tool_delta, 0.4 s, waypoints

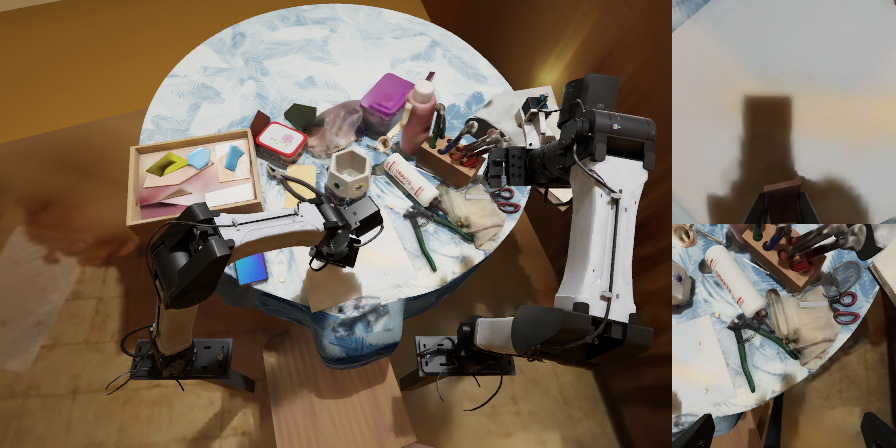R 334 556 405, -3 90 44, 100 2 2, 95. L 9 809 347, 5 98 17, 96 0 -28, 19. Camera 857, 1 88 48, 100 -1 0

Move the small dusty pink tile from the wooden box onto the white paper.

L500502517502501499481
